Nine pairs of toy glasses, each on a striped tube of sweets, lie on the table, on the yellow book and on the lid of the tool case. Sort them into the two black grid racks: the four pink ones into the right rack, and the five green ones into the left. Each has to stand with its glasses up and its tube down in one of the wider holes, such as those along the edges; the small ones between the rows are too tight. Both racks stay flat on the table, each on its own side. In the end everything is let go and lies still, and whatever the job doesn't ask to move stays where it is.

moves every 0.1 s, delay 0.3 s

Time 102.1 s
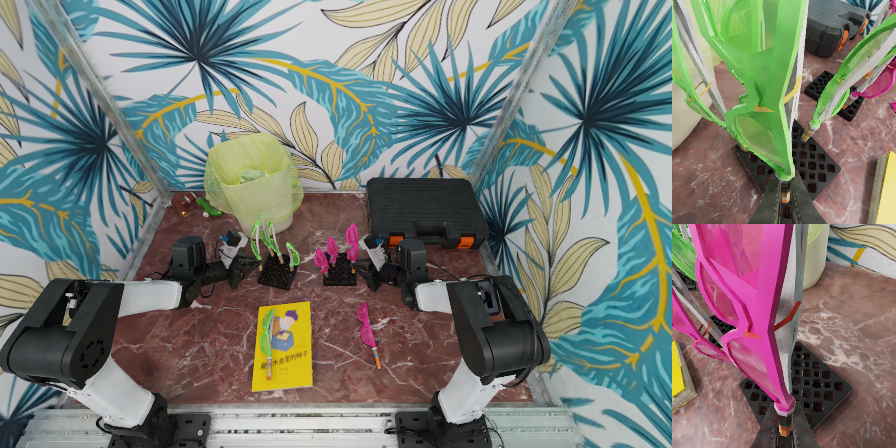C552 R517677356423541549559516579010 L451676357575541552562484423009

hold
R502505500499500500491 L500507500
R503509500498500500491 L501513500
R503510500 L501513500
R503514499 L501518499
R502517499 L500520499
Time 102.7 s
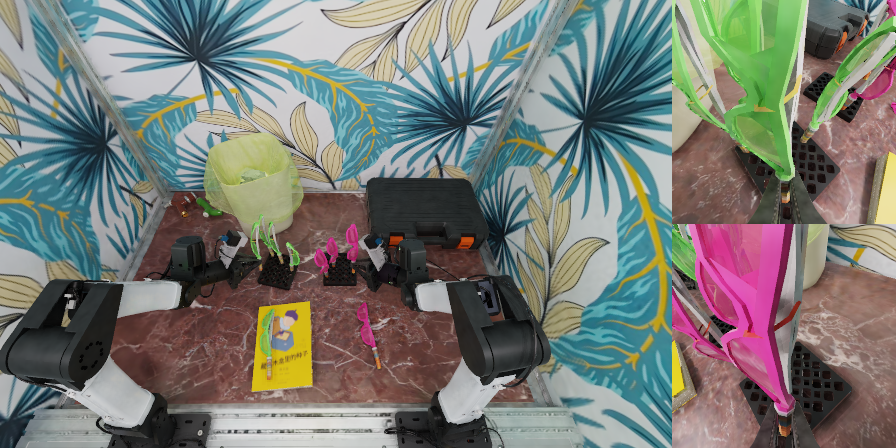C552 R517677356423541549559516580010 L451675357575540552562485423009

R502520498497499499491 L500520499
R502520497497499499491 L500519500
R502519497 L500518500
R502516497 L500515500
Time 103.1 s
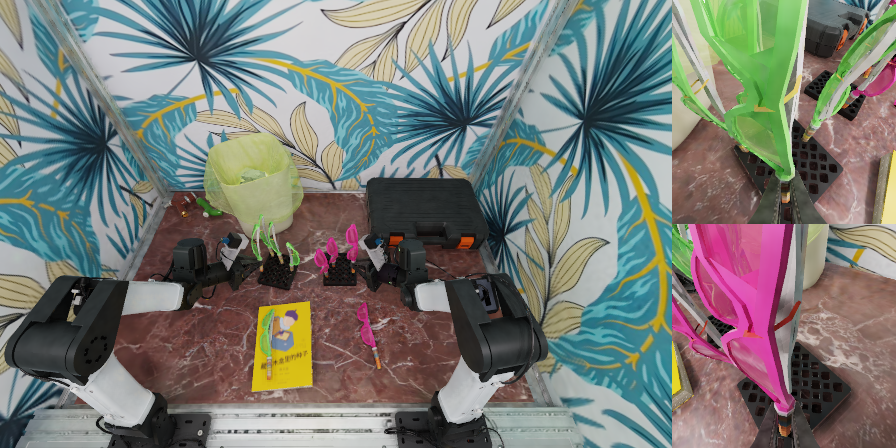C552 R517678357423541549559515580010 L451678357575540552561485423009

R502516496 L499515499
R501517496 L499515499
R501517496497500500491 L499514499
R502516495496500500491 L499514499
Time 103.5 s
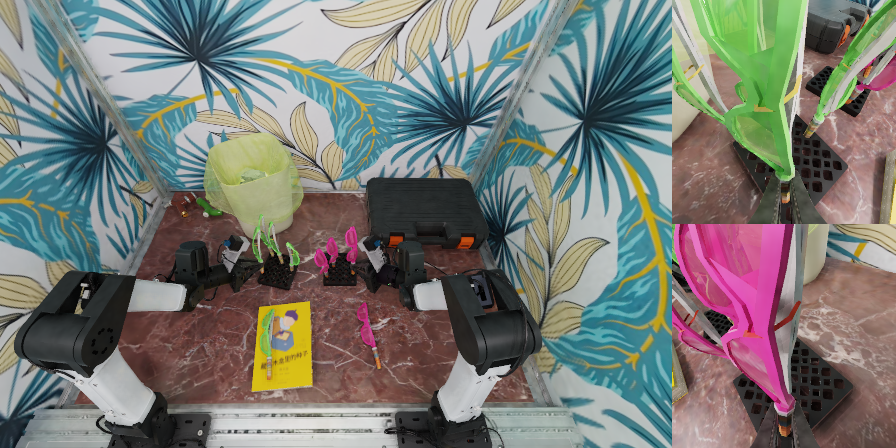C552 R517680357423541549558515580010 L451680357575540552561486422009

R503514495496500500491 L499512499
R503512495496500500491 L499511499
R503513495496500500491 L499511499
R502513495496500500491 L499512499
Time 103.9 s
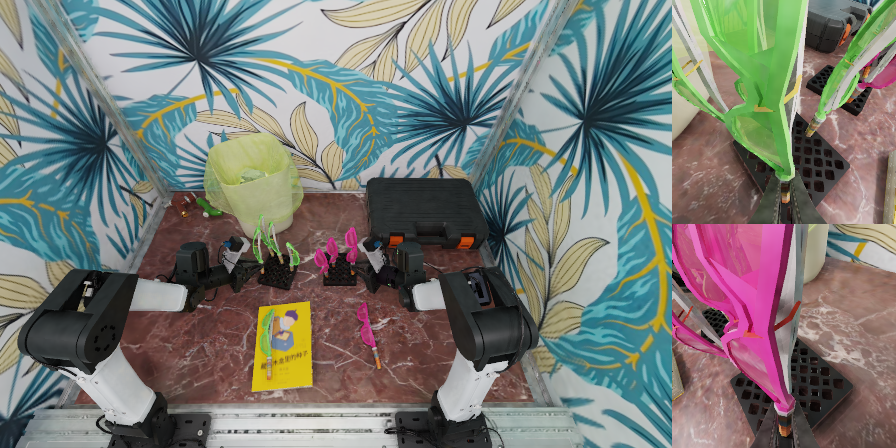C552 R516681357423541549558515580010 L451681357575540552561486422009

R502511495497500500491 L499510498
R501507496 L499506499
R500502498
hold
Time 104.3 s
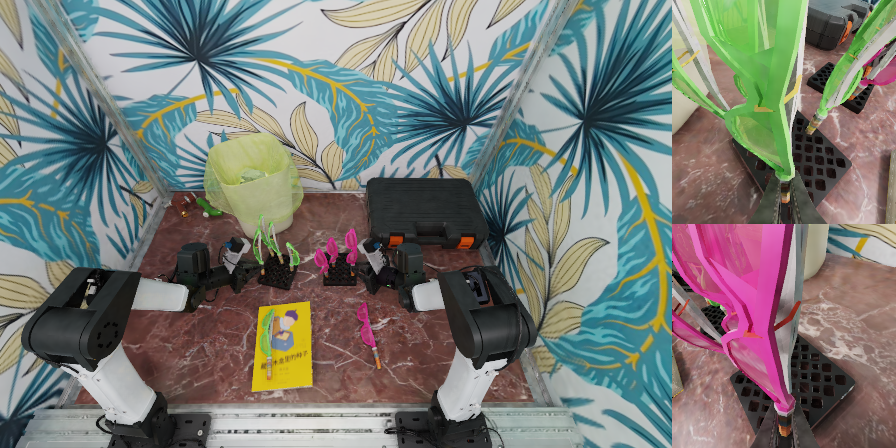C552 R517684356423542548558516580010 L451683356575541552561484423009

hold
hold
hold
hold
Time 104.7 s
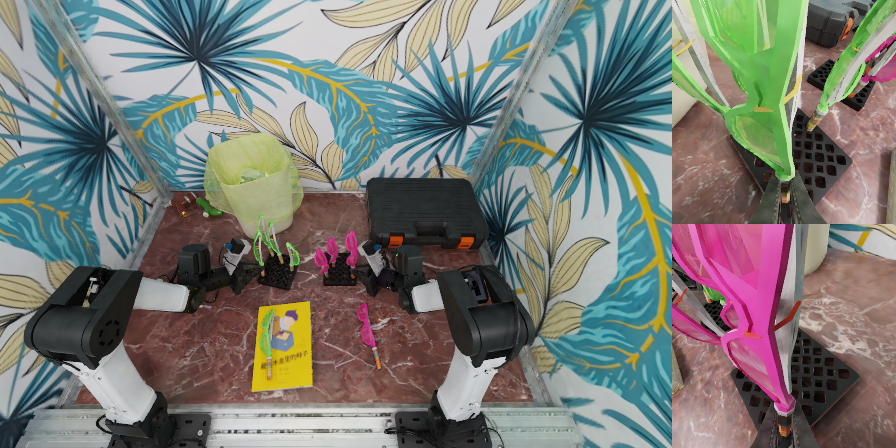C552 R517684356423542548558516580010 L451684356575541552561484423009

R501503500 L499502500
R502505501 L499505501
R501505502 L500505501
R501505502 L500504502
R500505503 L500504502
R501505504 L500504503
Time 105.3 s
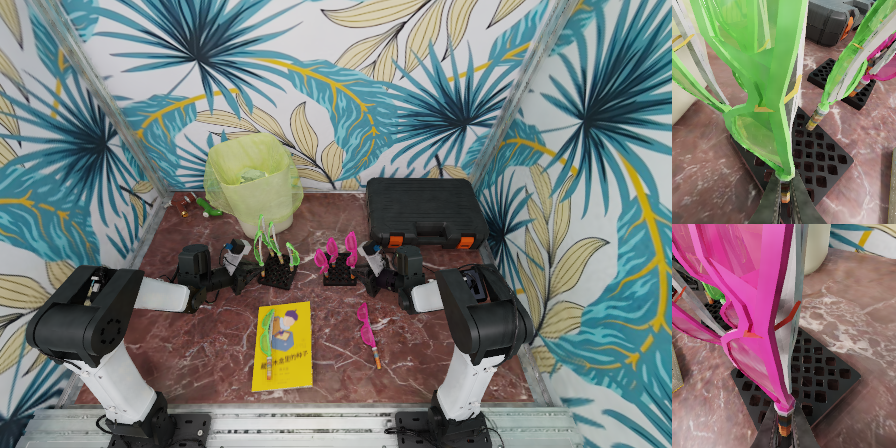C552 R517685356422541548558516580010 L451684356575541551561484423009

R501505504 L500504503500500500491
R501505505499501499491 L500504504
R501506503503501500491 L499505503504499500491
R502507502507502500491 L499505501507499499491
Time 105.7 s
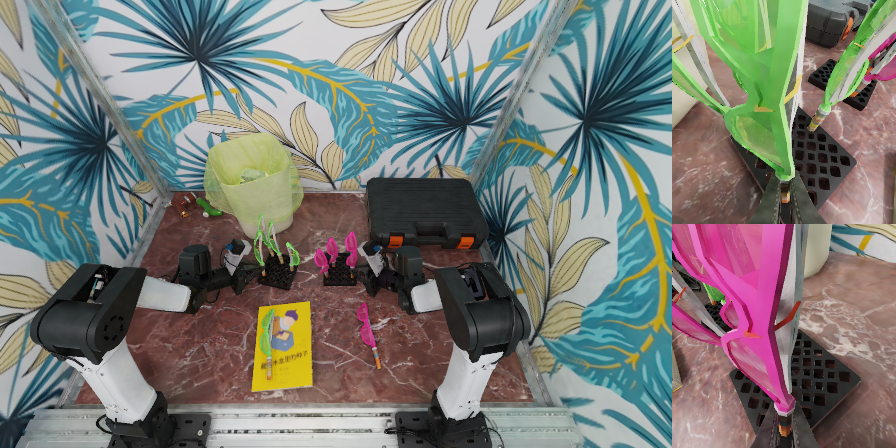C552 R516685356422540548557516581010 L452685357576540552561486422009

R502509499510502501491 L499503500513499499491
R503508497513502501491 L499501499516499499491
R502502501514502501491 L499500499514499499491
R502500502510502501491 L499499501509499499491
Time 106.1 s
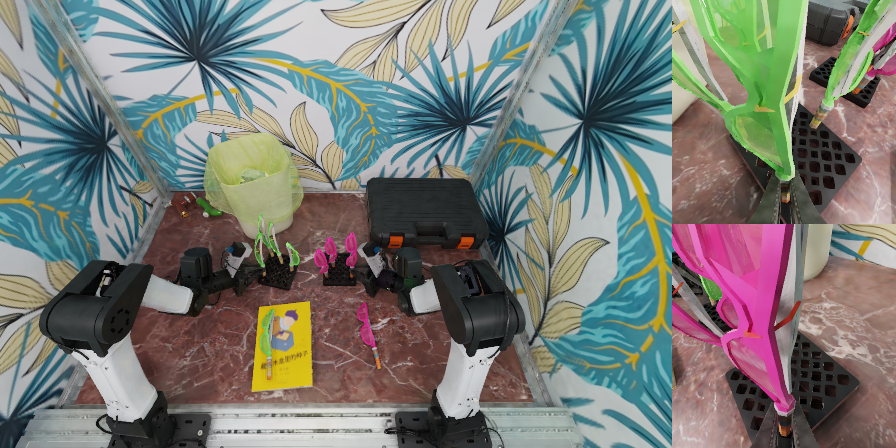C552 R516687356421537549557513581010 L452687357576537554561489421009

R502500503505502500491 L498500502505499500491
R502501503502502499491 L498500502
R502501503
R502501503
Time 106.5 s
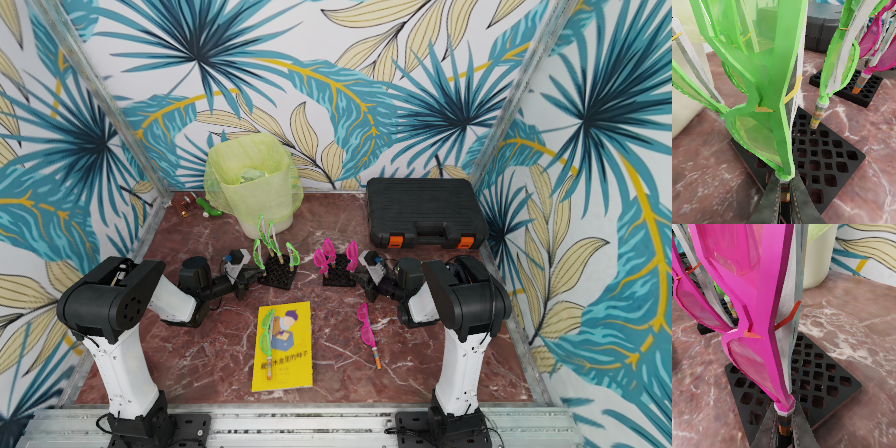C552 R516688355420529553556504583010 L452687356577529557561497420009

R502501503
R502501502
R501501502
hold
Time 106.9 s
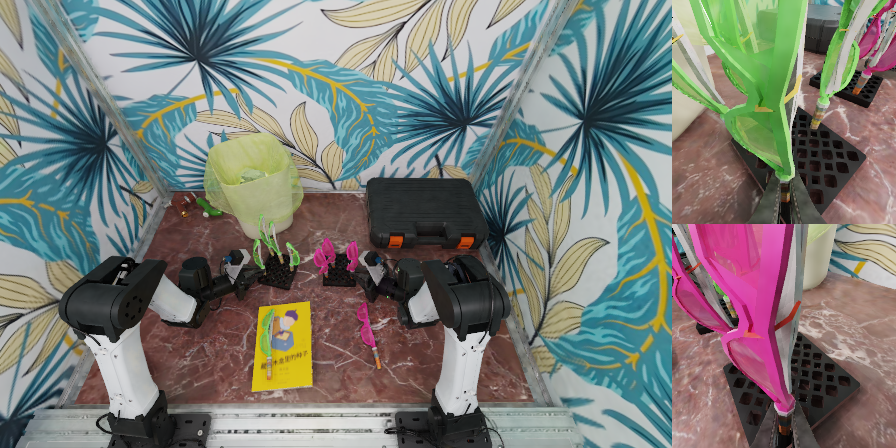C552 R516688355421529553557504582010 L452687356577529557560497420009

hold
hold
R500501500499500500517 L500500500500499500517
R500501500499500500517 L500500500500500500517
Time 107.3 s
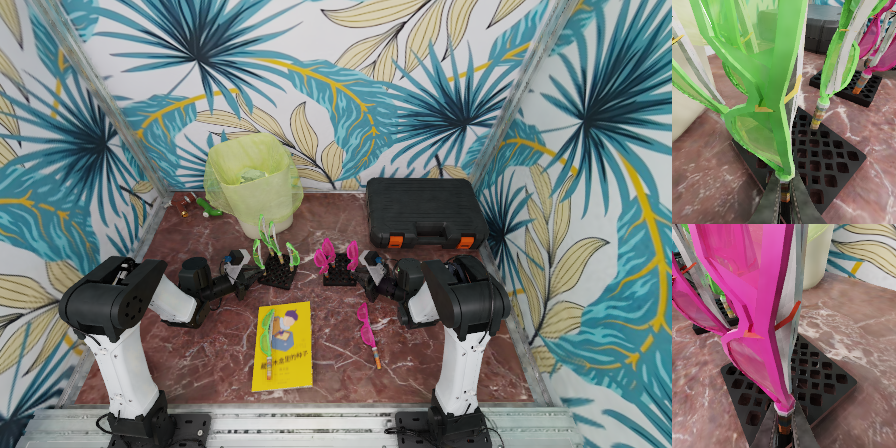C552 R517688356421529554557503582010 L452687356576529558561498421009

R500501500499500500514 L500500500500500500514
hold
hold
hold
R510495493 L489496491
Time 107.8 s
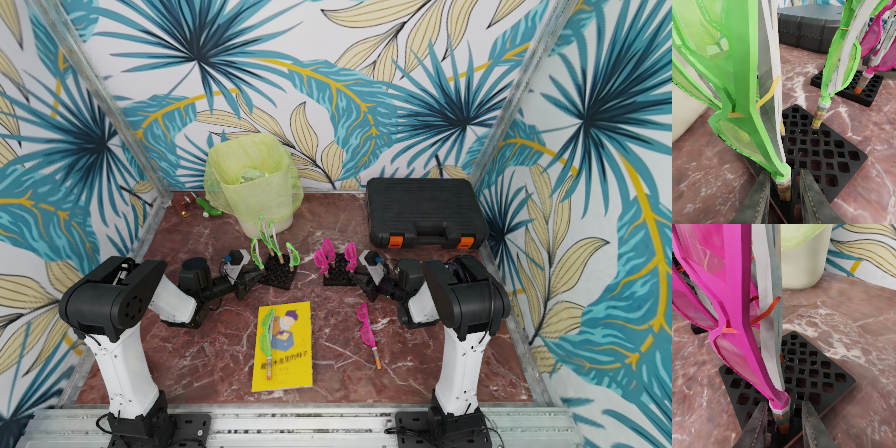C552 R517688356422530555558503581026 L451687356576529558561498421025

R521491485 L478492483499500500500
R520490485 L478490483
R522481483497501497500 L483482483494499502500
R523475482493502495500 L490482479488498503500
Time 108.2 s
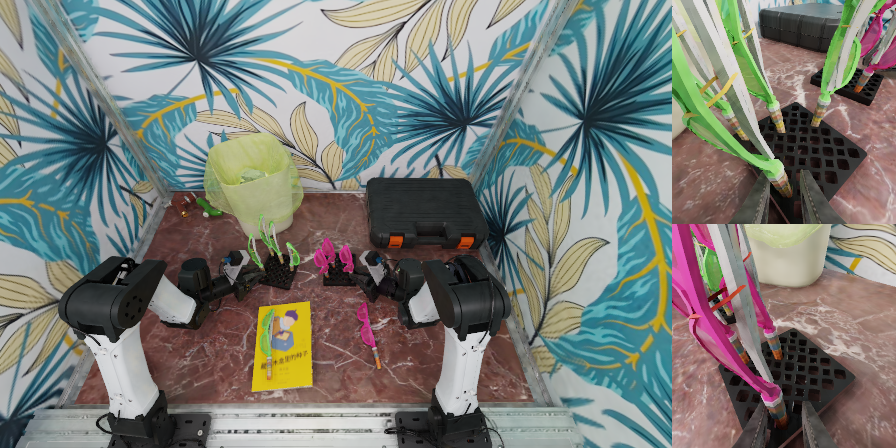C552 R519689355422531555559505581026 L450688355576530558562497422025

R521476477487504492500 L495488473480496505500
R519486475481506490500 L497498472474493506500
R512502469475507489505 L500510470469492508505
R510509468472508488505 L503514468467491509505
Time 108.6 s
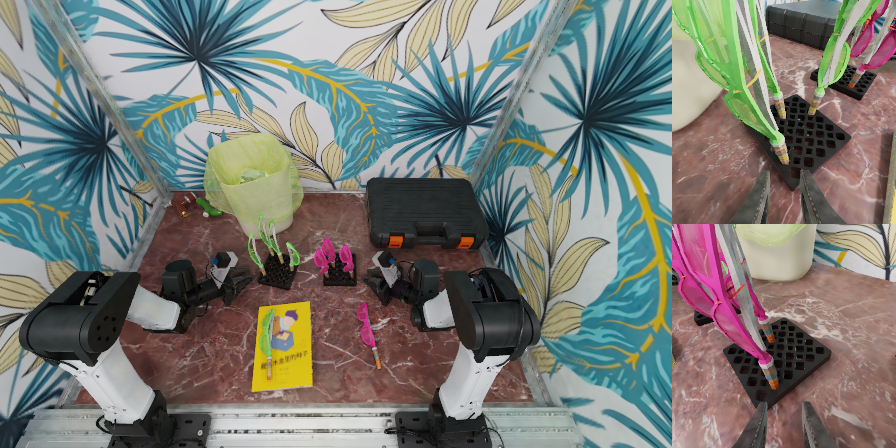C552 R529680352427536558564505577026 L444681350573534559565494424025

R508509467472508487500 L505510468468490510500
R507506467473508487500 L504504470469488510500
R506506467474508487500 L504501470470487511500
R505506466475509487500 L503500469471486511500
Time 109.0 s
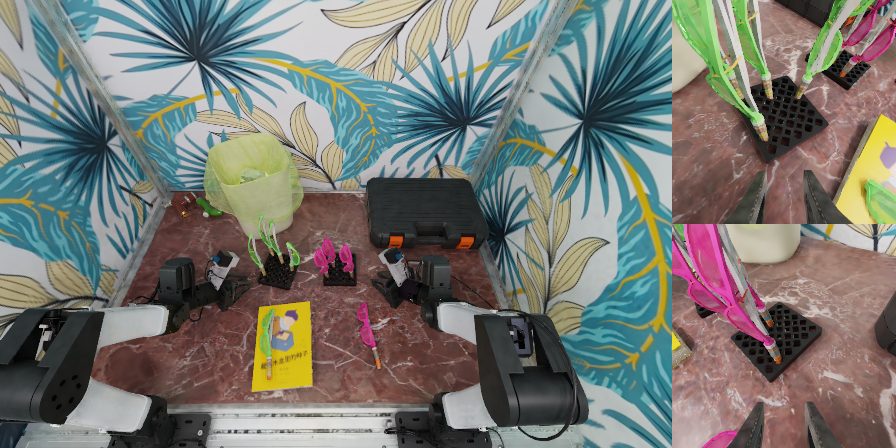C552 R532679344436555554571514569030 L446682342565555553571481432030

R504505466475510487500 L503498467471485512500
R504503466476512486500 L503496466472484512500
R505499467477512486500 L503493465473483513500
R505498466478513486500 L502492464473482514500
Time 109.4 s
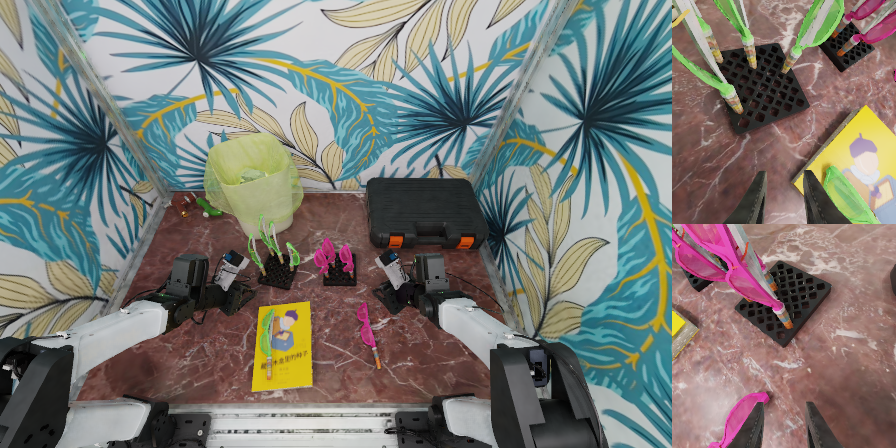C552 R533681336448574542577520561030 L450681334555573542579472445030

R505496465478513485500 L501491461474482514500
R505495464479513485500 L500490460475482515500
R505493465479513485500 L499490458475482516500
R505493465479513484500 L499491457475482517500
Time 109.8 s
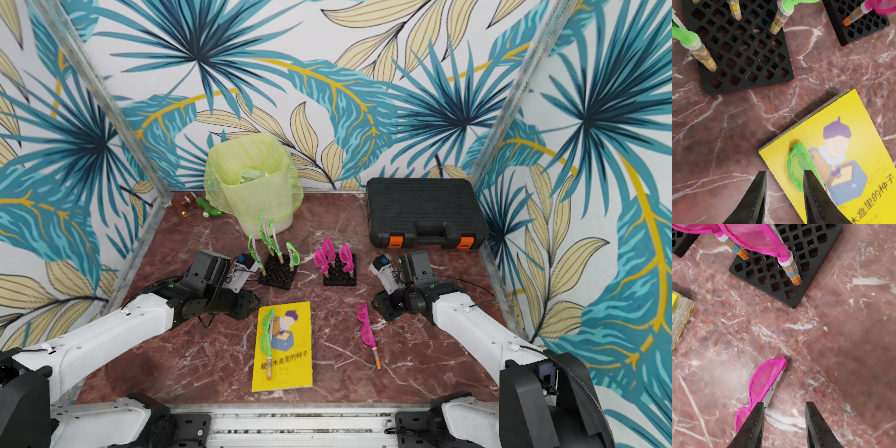C552 R532681328460587530584521550030 L454679326543585530586470459030

R505495465478513484500 L498493457474482517500
R504497464477513484500 L497494456474482518500
R504497464477513483500 L498494456475481518500
R503496466478512483500 L500494457476482518500
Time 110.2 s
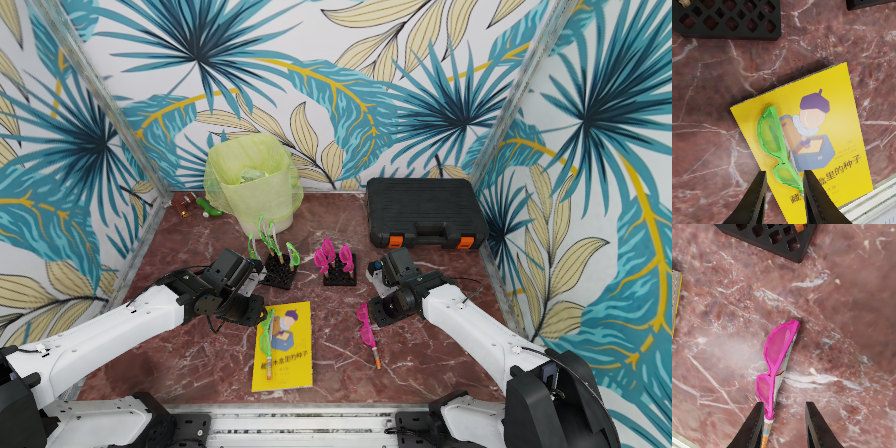C552 R531679318477597513591517537030 L460675314528595512594475478030

R504496474484509487500 L496495467482485514500
R505498477487509489500 L494498471485487513500
R506500478489507489500 L494499473487488512500
R503500480490506490500 L498500474487490511500
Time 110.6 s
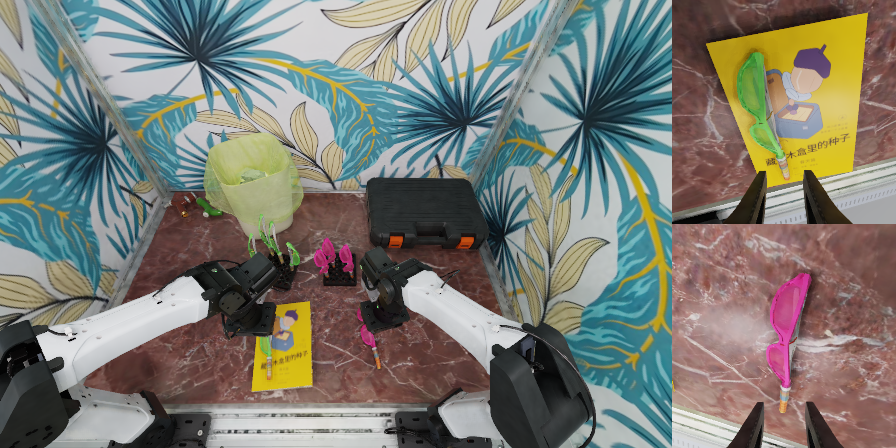C552 R529680311491599494596511526030 L464675305515599495599485495030

R502499485492505492500 L498499478489492510500
R503500488494504494500 L496499483492493508500
R503501490496503495500 L495499485493495506500
R503502490496502496500 L495500486494496505500
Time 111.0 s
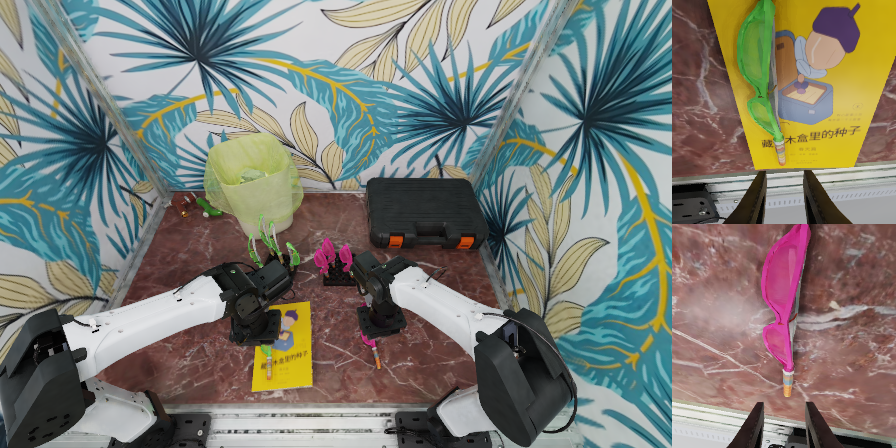C552 R530681306498599485598505520030 L465677299507599486600493505030

R503503490497501496500 L494502486494497505500
R504505490496501496500 L494503486495497505500
R504506489496501496500 L494504486495497505500
R504505490497501496500 L493503487495498504500
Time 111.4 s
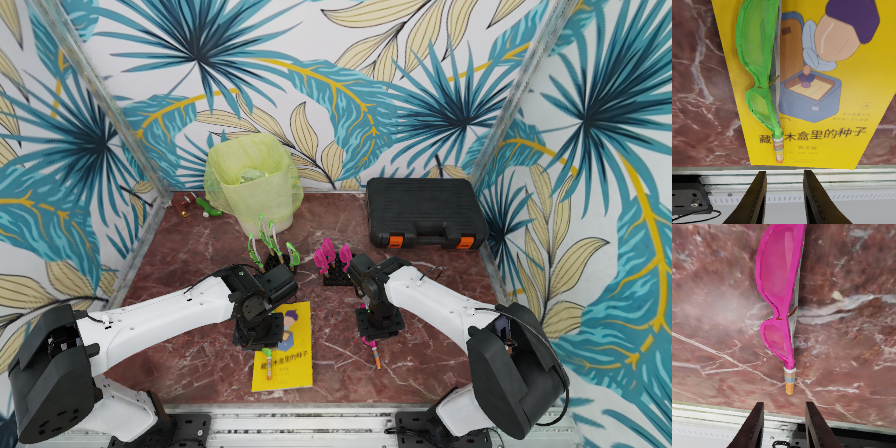C552 R529682305500598482598503517030 L465678298505599484600496509030

R504503491498500497500 L493502489495499504500
R504500492498500497500 L492500490496499504500
R505500492498500497500 L492499490496499504500
R505500492498500497500 L492499490496499504500
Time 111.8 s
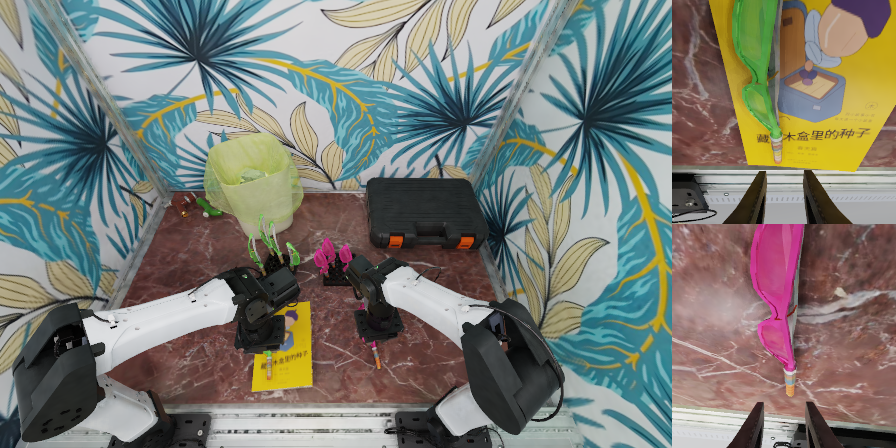C552 R529684304501598481599502517030 L466679297505598483599497510030

R505500492498500497500 L492499490496499504500
R504500493498500498500 L492499490496500504500
R504499494 L493499492496500503500
R503499496 L494499494498500502500
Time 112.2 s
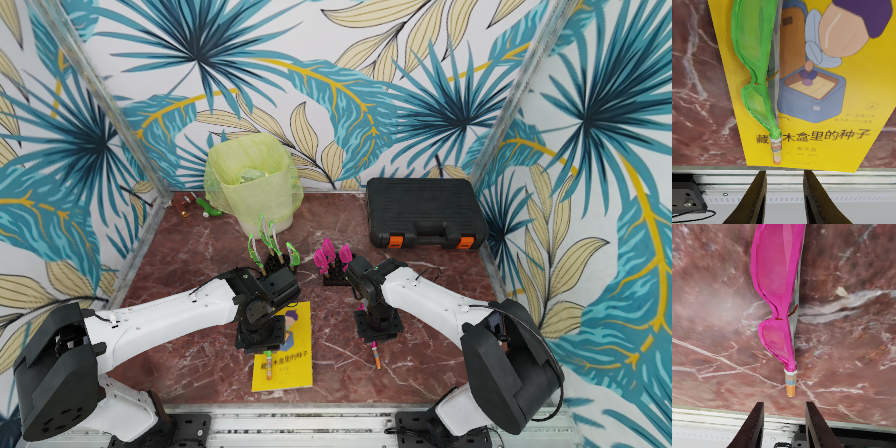C552 R529684304501598481599502516030 L466679297505598483599497511030

R502498498 L497499497
R501498499 L498499499
hold
L501498501
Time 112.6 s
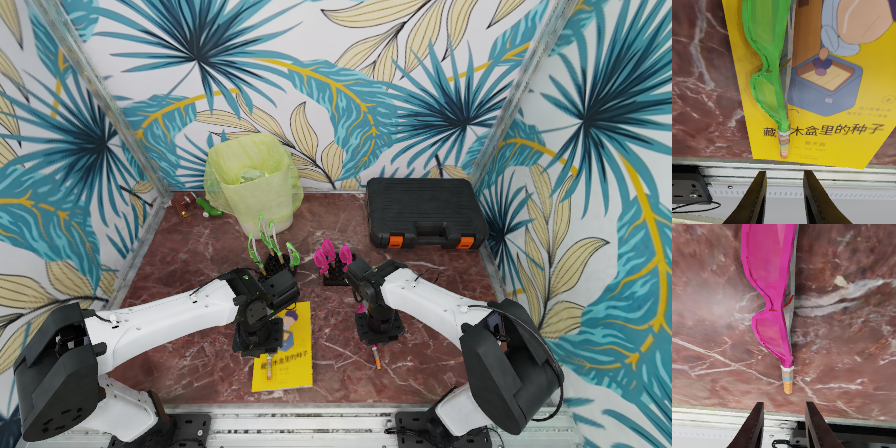C552 R530684302503598479599500516030 L464679294502598479599501511030

L501498501
R499499501 L501499501
L501499501
L501499501
L501499501
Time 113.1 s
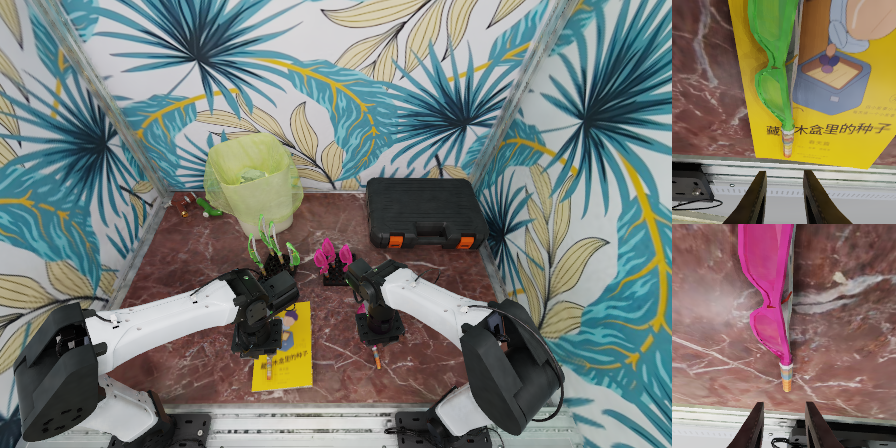C552 R530684302503598479599500516030 L463679294501598479599501511030

L501499501
L501499501
hold
hold
hold
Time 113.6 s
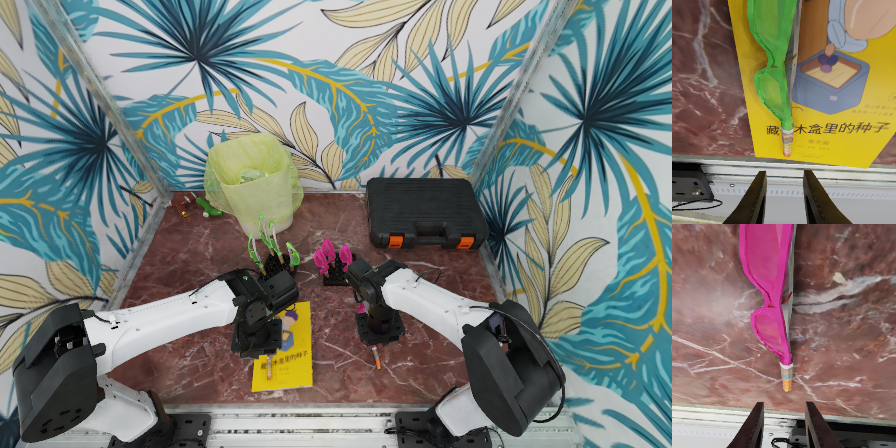C552 R530684302503598479599500516030 L464679294502598479599501511030

R500507497500499500500 L501507500
R501514494 L502513499500499500500
R502519493 L502518498
R500519496501498501500 L504520499
R497517500 L504520500500498500500
